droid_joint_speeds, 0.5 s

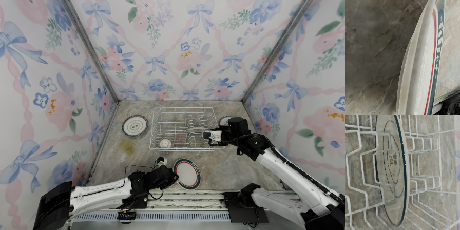R joints 24 64 51 -29 -4 -68, 304 -155 197, 64 37 -67, 75 -8 66, 21. L joints -68 53 16 -5 0 -90, 99 52 68, 26 -69 -68, 26 -63 74, 5. Camera -49 75 796, 62 0 -78, 0 -100 0

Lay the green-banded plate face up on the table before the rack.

[0.00, 0.00, 0.00, 0.01, 0.00, 0.00, 0.77, 0.00, -0.01, 0.00, 0.01, 0.01, 0.01, 1.00]
